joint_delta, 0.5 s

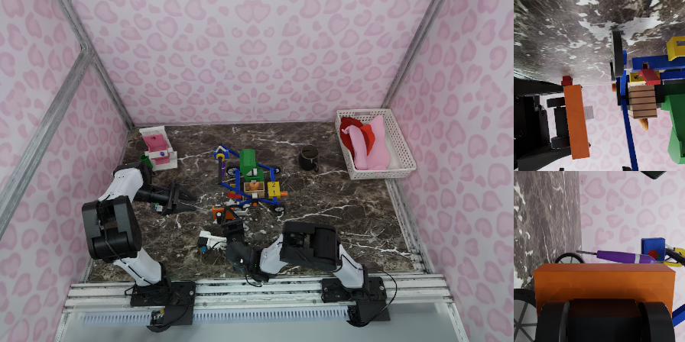R joints 79 123 50 66 63 -82, 226 100 113, 96 28 -6, 7 -2 100, 68. L joints 12 94 62 -75 55 -67, 254 215 147, 0 -84 -54, 100 -2 3, 31. Camera -178 11 986, 55 -1 -83, -2 -100 0

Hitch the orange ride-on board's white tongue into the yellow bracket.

R500500500500501500459 L467476464533514413501
